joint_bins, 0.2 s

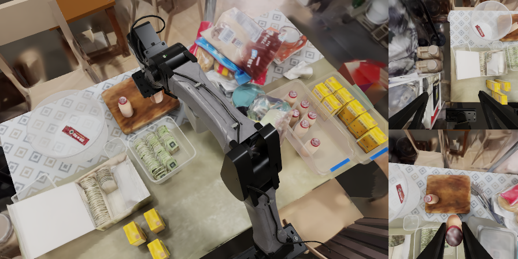R joints 8 122 122 -57 3 1, 531 -172 193, 53 3 -85, 9 -100 2, 29. L joints 13 78 100 -84 6 12, 280 291 306, 47 1 -88, 1 -100 -1, 92. Camera 76 -56 828, 38 -21 -90, -48 -88 0

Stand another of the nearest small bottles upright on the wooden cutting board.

130 134 126 135 128 129 53 128 128 128 128 128 128 255
